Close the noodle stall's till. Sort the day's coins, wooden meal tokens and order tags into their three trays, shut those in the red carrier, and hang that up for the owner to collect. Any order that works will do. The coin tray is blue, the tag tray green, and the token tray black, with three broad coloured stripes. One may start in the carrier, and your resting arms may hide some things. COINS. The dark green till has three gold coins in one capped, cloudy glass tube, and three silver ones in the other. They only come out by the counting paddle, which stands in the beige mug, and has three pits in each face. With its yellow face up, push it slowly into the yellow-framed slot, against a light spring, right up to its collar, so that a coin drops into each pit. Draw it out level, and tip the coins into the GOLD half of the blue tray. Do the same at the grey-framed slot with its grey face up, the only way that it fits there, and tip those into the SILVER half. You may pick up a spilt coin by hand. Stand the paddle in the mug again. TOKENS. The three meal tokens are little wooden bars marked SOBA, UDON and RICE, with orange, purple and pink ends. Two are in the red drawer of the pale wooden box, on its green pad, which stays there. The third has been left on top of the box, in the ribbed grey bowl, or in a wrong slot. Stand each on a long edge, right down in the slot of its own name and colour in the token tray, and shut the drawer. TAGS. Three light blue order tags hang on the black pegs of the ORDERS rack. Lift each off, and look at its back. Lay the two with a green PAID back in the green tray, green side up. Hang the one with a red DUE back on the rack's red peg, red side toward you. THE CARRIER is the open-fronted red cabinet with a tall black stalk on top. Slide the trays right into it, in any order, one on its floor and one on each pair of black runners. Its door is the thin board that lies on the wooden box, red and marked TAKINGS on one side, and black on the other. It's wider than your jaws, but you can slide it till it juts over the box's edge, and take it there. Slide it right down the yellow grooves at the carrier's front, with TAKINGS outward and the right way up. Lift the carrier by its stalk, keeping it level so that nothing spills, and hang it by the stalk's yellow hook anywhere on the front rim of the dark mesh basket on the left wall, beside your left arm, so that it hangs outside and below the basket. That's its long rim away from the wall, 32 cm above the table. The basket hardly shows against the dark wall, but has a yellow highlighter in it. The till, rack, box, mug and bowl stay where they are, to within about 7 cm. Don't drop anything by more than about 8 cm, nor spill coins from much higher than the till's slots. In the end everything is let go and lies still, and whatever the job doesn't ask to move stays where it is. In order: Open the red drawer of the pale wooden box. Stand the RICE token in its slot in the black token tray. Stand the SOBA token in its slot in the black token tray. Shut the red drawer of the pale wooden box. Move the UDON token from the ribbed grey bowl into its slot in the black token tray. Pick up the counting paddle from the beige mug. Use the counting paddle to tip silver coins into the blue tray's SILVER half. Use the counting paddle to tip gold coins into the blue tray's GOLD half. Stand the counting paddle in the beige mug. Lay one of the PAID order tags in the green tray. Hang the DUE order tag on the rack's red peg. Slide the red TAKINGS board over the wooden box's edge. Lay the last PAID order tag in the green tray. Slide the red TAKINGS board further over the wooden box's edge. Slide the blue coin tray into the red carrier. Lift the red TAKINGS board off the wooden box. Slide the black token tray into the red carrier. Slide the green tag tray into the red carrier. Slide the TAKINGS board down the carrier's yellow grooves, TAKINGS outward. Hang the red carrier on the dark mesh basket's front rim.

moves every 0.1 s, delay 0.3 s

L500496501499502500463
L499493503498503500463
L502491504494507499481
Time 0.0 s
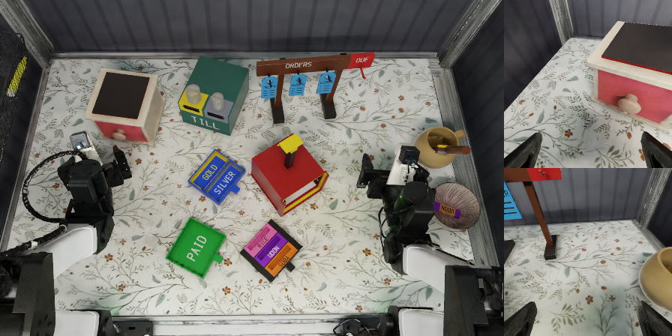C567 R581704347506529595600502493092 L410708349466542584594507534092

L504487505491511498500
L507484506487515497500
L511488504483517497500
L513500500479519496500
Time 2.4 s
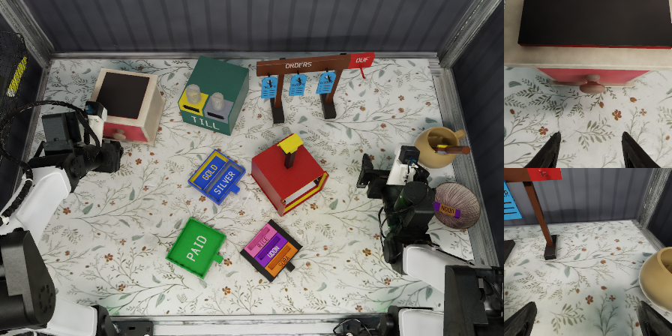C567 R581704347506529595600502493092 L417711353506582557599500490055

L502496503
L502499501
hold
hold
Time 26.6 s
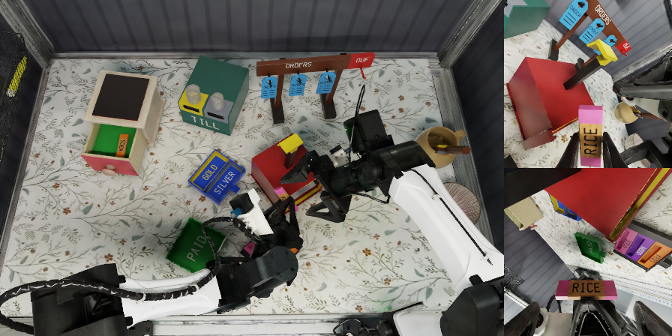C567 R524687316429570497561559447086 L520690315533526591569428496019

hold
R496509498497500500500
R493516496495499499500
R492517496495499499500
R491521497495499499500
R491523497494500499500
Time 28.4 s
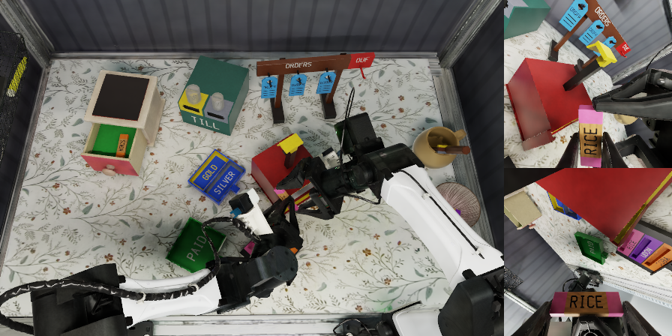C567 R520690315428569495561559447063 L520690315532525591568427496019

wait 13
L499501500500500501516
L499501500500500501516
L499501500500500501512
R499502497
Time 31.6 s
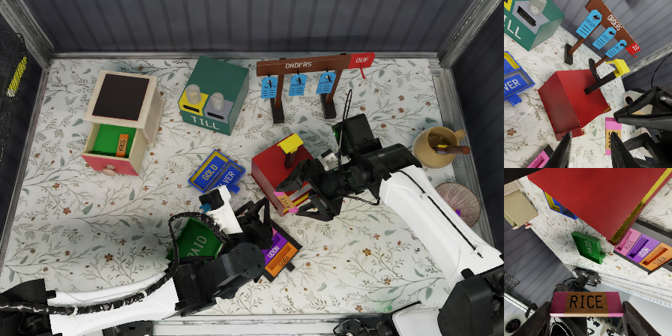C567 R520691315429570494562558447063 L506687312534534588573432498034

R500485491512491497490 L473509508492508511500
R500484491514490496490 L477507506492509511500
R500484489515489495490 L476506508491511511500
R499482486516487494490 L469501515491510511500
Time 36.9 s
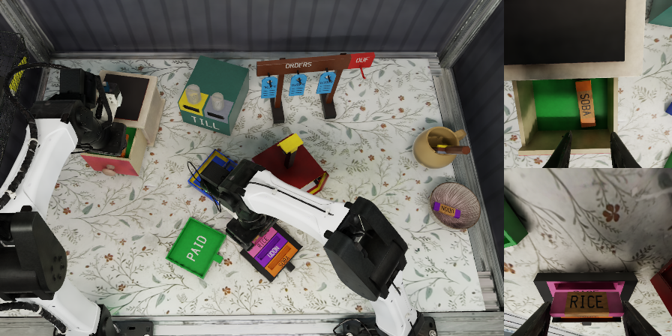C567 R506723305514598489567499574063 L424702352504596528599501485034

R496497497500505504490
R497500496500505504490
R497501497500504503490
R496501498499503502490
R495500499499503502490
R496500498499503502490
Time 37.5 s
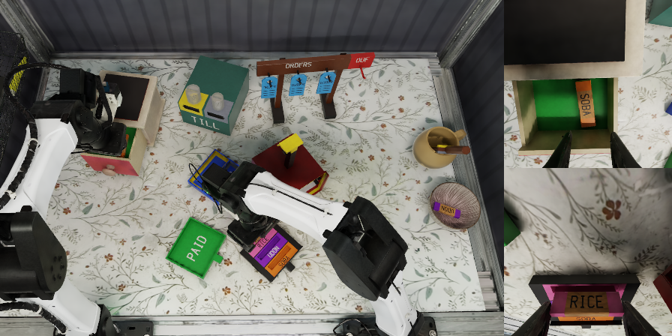C567 R507725304515598488568498573063 L424702352504596528599501485034

R497500500500502501490
R498500501501501501490
hold
hold
hold
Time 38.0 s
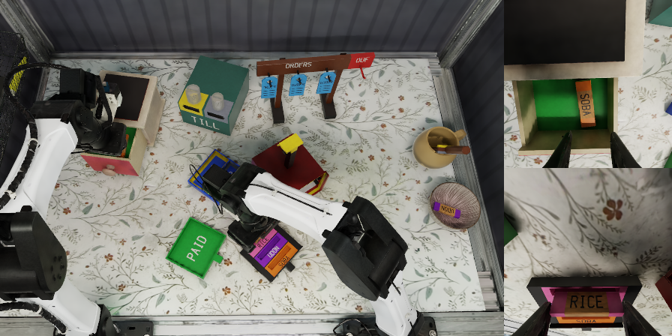C567 R507725304515598488568499573063 L424702352504596528599501485034

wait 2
R498502500
R498505500
R497506500
R499508500
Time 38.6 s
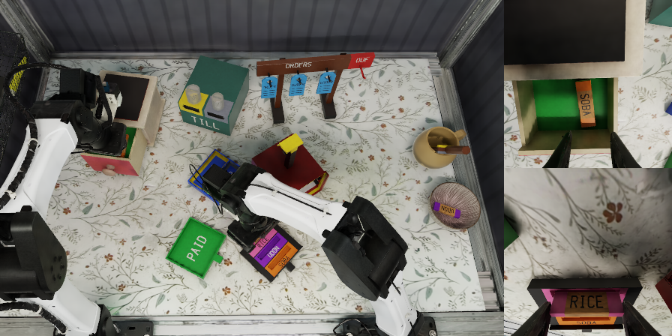C567 R507726304514598489568499573063 L424702352504596528599501485034

R500509499
R500508499
R500506499
R499503500
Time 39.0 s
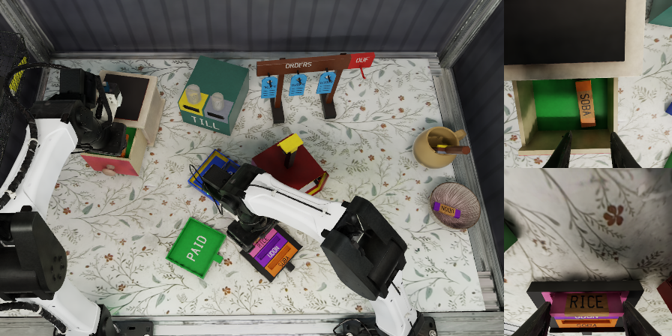C567 R507727304514598489568499573063 L424702352504596528599501485034

R499503500
R499503500
R499503500
R499503500
R499503500
R499503500
R499503500
R499503500
R499502500
R500502500
R500502500499500499516 L504501502498498500500
R501502500499500499516 L507502504496497500500
R500501500499500500512 L506506509492494500500
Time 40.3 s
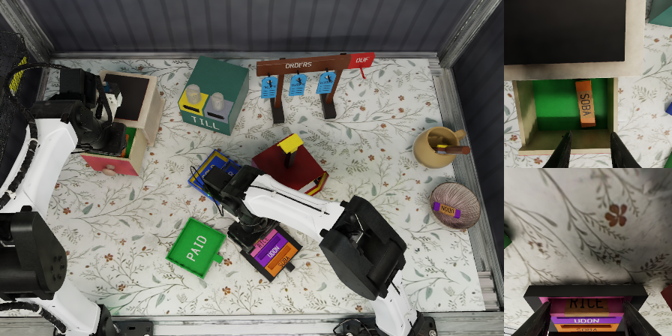C567 R507728304514598489568499573063 L424702352504596528599501485034

L504510510488491501500
R499491500500499501500 L504515507487491501500
R497484501501499502500 L504517500488493501500
R497480501 L503515493491495501500
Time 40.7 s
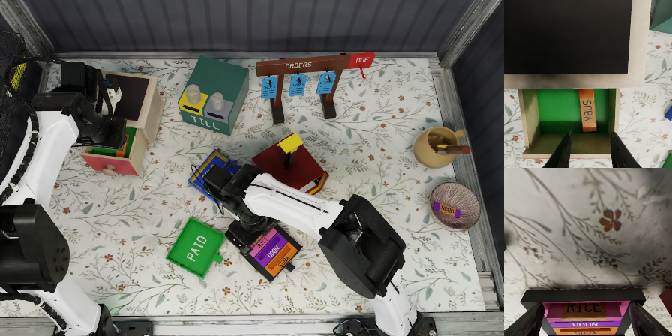C567 R507728305514598489569498572077 L424701356503596526599500489034

R497478501 L502513492494497501500
R498476500 L502513494496498501500
R499475500 L501515495497499500500
R500475499500499501500 L501517495497499500500
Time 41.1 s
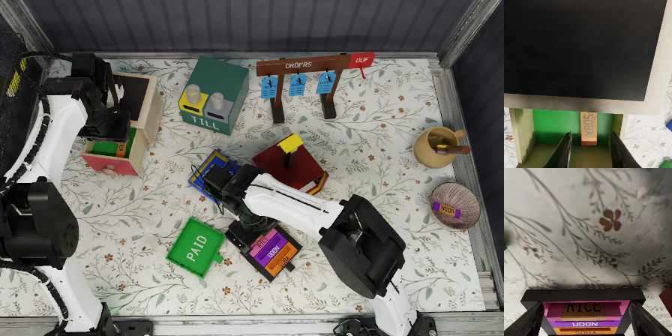C567 R507728305514598489569498572078 L424705358501598518600500495034

R499475499 L501518495497499500500
R499476499 L500518496
R500478499500499501500 L499518497
R500479498 L499518497
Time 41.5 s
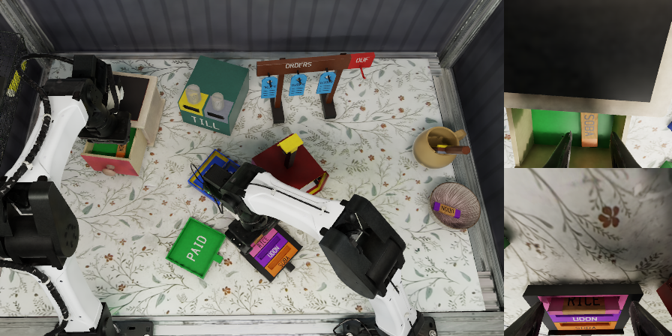C567 R507727305514598488569498572078 L424706358500599517600501496034

R499479499 L499516496
R499481499 L499514496
R499481500 L499512496
R498481500 L500511496
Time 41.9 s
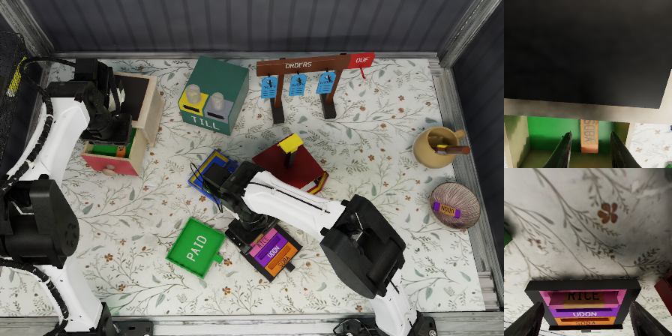C567 R507726305515598488569498572078 L424709358500599516600500496034

R498482500 L500511495
R498485500 L500511495
R499489499 L500510496
R499494500 L500506498
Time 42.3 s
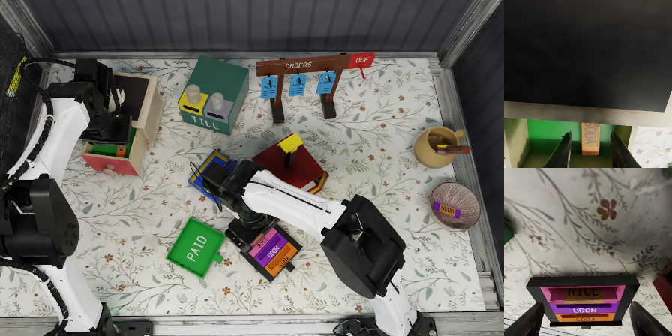C567 R507724305516598487569498572078 L423709358500599517600501496034

L500502499
hold
hold
hold
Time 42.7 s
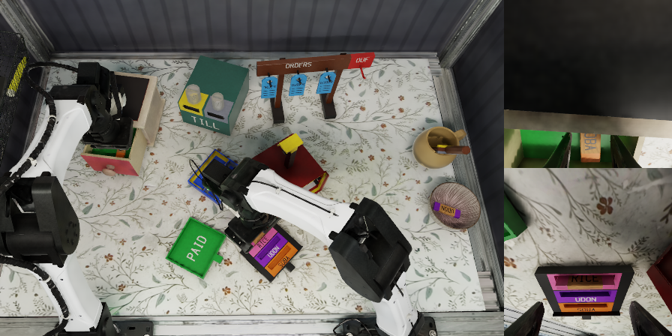C567 R507721304514598488569499572078 L423712357500599515600500496034

L500500500
L500502501
R497502500501498501508 L500503500
R494503499502497503508 L500504500
R485498499506495508505 L500503499
R477493499509493512500
R470487499512491516500 L500500501500500501477
R464484501514491519500 L500499501500500501477
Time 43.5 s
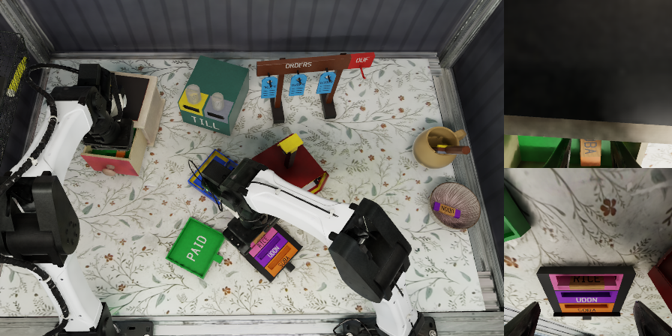C567 R506721304513599489568499573085 L423713357500599514600500496034

R463486503515491520500 L500499501500500501487
R464487505515491521500 L500499501501500500493
R465489505515491522500 L499492494500500500493
R465489505514490523500 L497485488499500500493
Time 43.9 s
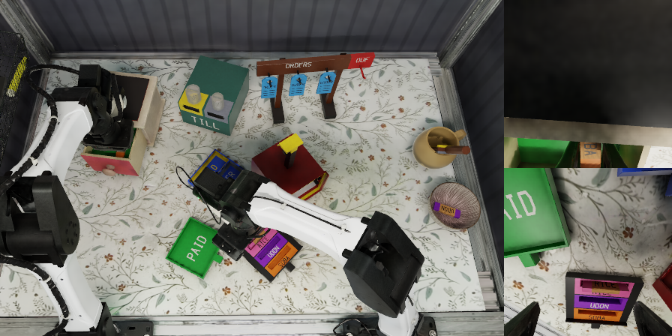C567 R499717303500600499562501579086 L423713357500599514600501496019

R466489507514490524500 L497477489500500500490
R467489509514490525500 L497468491502501500490
R471489514515491526500 L497460494
R473487518515491527500 L498453498504501500490
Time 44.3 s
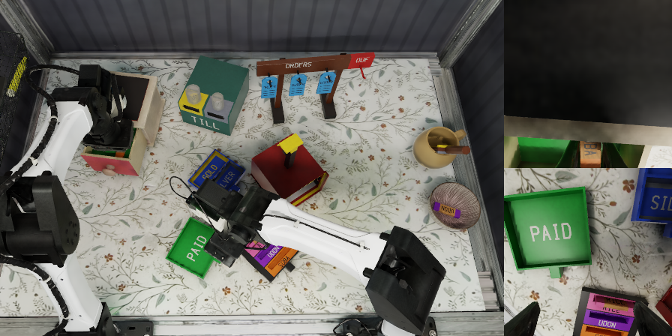C567 R489712302479597511552502585086 L423713356500599513600501496019

R472485518515491528500 L501451500504502498490
R470482518516490528500 L504454499502503497490
R470481516516490529500 L513462484501505490490
R469479514516489529500 L522470470500508484490
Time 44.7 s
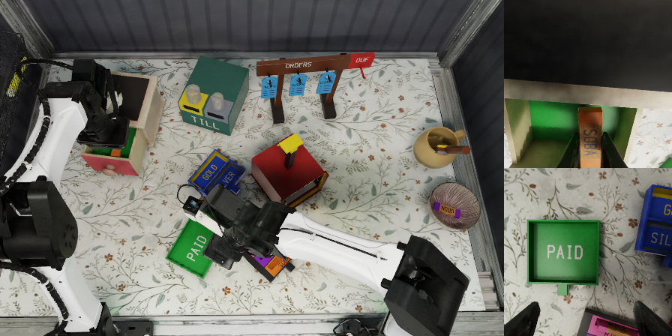C567 R484711302458589518543502590086 L422706355499599514600501496019

R475480512513492523500 L520480470499507486490
R475484512512493522500 L525482469501508482490
R475489512512492521500 L530484472503509479490
R471491510510494518500 L534489466503510475490
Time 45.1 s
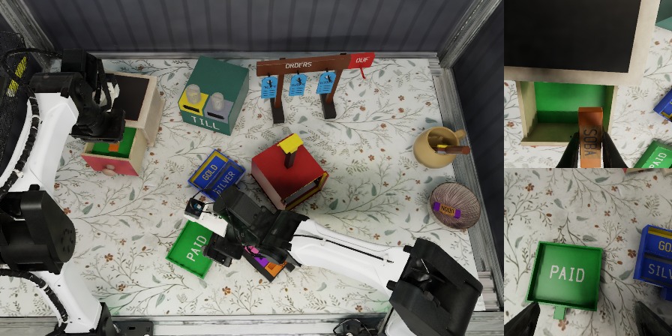C567 R479710305439576522534500594086 L425698353507599514600494494019

R465492509508496515500 L537487466504510473490
R471494507505498511500 L529486479506508479490
R476494507504499509500 L529489480506508478490
R480493507503500508500 L531493478506508477490
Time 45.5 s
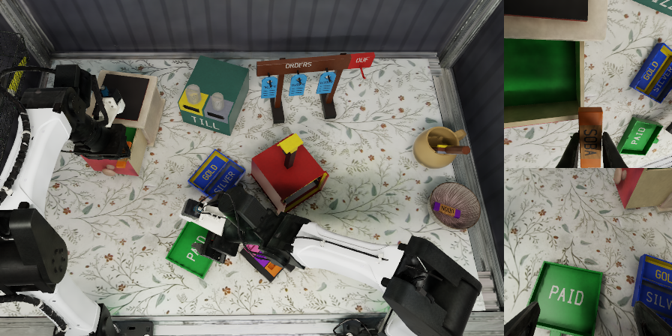C567 R473708306427564523527496596086 L432698342525596510597476489019

R483494508502500507500 L527495478504507480490
R486497506502500506500 L528496477505506479490
R489498505501500505500 L529497478506506477490
R490499504501501505500 L526498478505506479490
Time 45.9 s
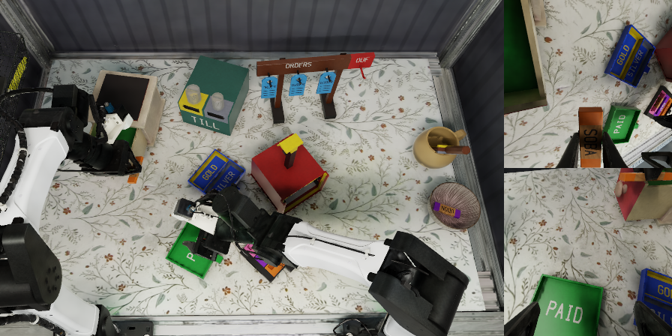C567 R469707307424561524526495596086 L438699335541591509591460485019

R491499504501501504500 L527499479505506479490
R491499504501501504500 L529501480506506478490
R493499504501501504500 L528501479506506479490
R494496504501501504500 L527499481505505479490
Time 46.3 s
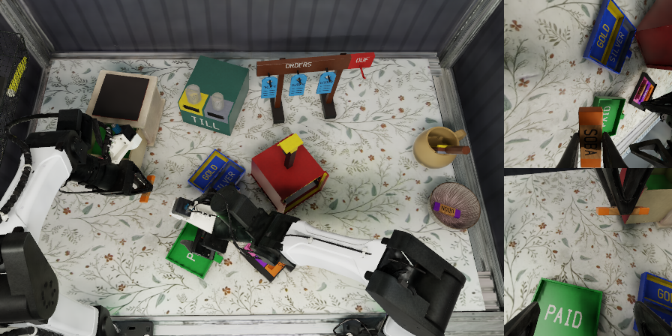C567 R468707308424560524526495596086 L444703325556583504582445484019

R496495503501501503500 L525496485506505481490
R498497501 L524496487506505483490
L521494488506504485490
L518491492506504487490
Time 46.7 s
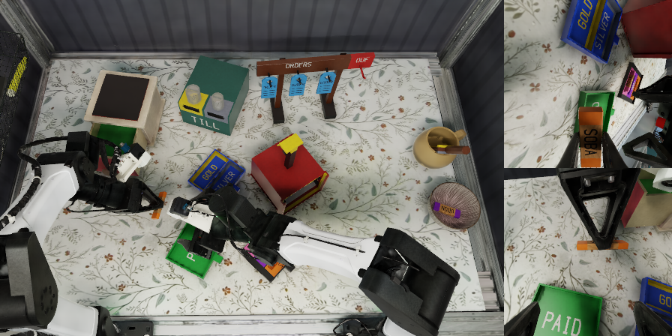C567 R466707309422557525526494596086 L451709317570571500570431484019

L515491493505504489490
R501502500 L512492495504503491490
R501502500 L511494493502503492490
R501502500 L511496492501503492490
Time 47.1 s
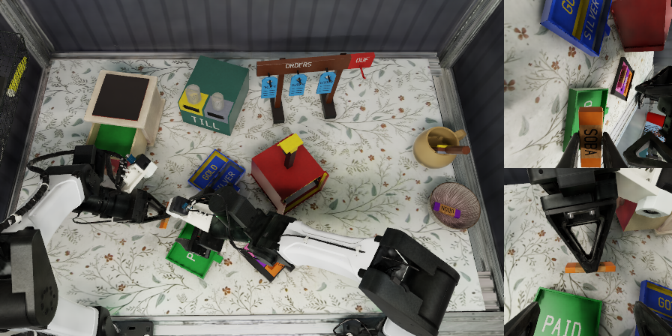C567 R465706309421556525527494596086 L455711313577564499563424483019

R501502501 L510496492501503492490
R501502500 L507497494500501494490
R501502500 L504497496499500496490
L504496497499500496490
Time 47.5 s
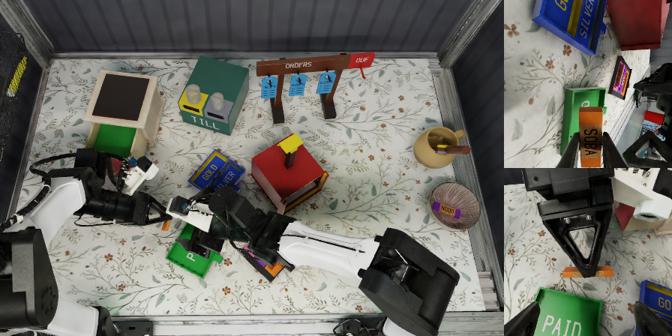C567 R465706309421556525527494596086 L455712312578562498561423482019

L504495498499500496490
L505495497499500496490
L505495497499500496490
L504495497499500496490
L504495497499500496490
L504495497499500496490
L504496497499500497490
L503497498
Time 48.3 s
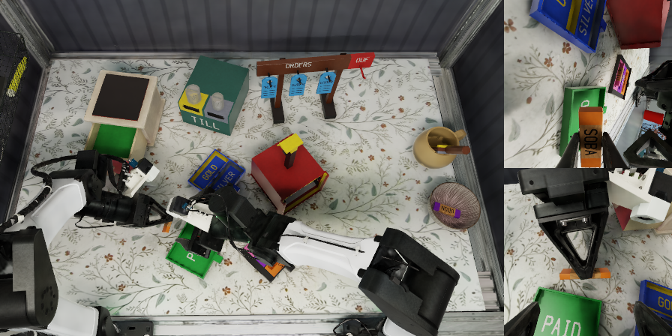C567 R465707309421556526527494596086 L456712311579562498560422482019

L502498498
L501498499
hold
hold
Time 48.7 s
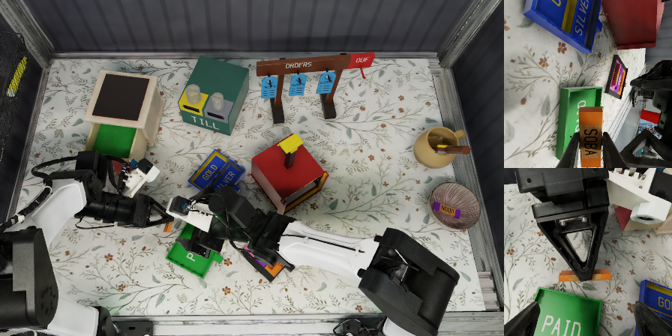C567 R465707309421556526527494596086 L457712311580560498558421483019

hold
hold
hold
R495501501500499500500
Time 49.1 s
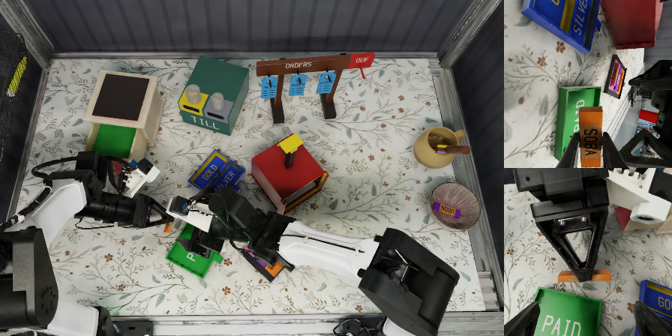C567 R465707309421556526527494596086 L457711310581559498558420483019

R490501502500498501500
R484503502500497501500
R482502502501496501500
R484499501501496502500
R487499501501497502500
